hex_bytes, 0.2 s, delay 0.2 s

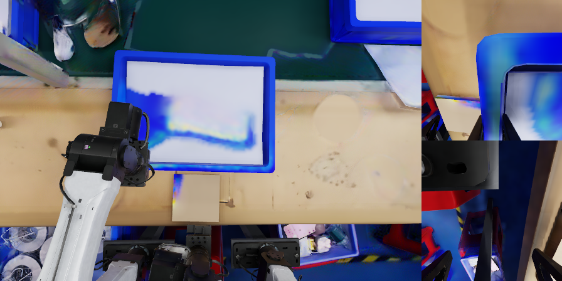R -9 703 -266, 0 100 -4, 3 4 100, 95. L -155 606 -30, 0 99 -13, 3 13 99, 21. Camera 723, 4 100 6, 100 -4 0

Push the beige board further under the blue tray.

8008008008008008000008008057FF800800800FFF
